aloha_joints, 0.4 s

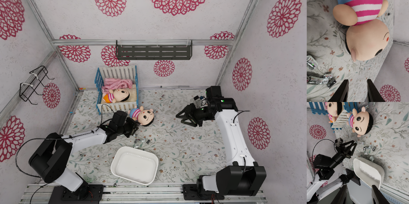R joints -2 79 83 -75 -46 24, 273 -193 281, 25 71 -65, -19 -63 -76, 40. L joints -34 93 48 3 9 -87, 337 39 106, 52 -55 -65, 50 -43 75, 29. Camera -129 -67 889, 64 1 -77, 0 -100 -2
[-0.595, 1.616, 0.838, 0.048, 0.166, -1.517, 0.32, -0.037, 1.387, 1.445, -1.311, -0.803, 0.420, 0.44]

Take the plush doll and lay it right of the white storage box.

[-0.640, 1.620, 0.863, -0.016, -0.043, -1.653, 0.33, -0.037, 1.387, 1.445, -1.310, -0.803, 0.420, 0.43]
